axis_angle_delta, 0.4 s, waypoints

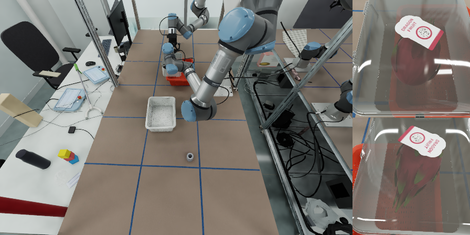R 429 -216 209, 1 44 -90, 100 -2 0, 70. L 429 37 212, -1 -45 -90, -100 1 0, 1. Camera 337 1120 1022, 3 -58 -81, -100 -3 -2

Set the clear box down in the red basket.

right position: -3.1 -1.4 0.2; rotation: 0.66 -0.75 -0.01 0.7; gripper: 7.0
left position: -2.8 -1.9 0.2; rotation: -0.68 -0.16 -0.72 0.6; gripper: 0.0
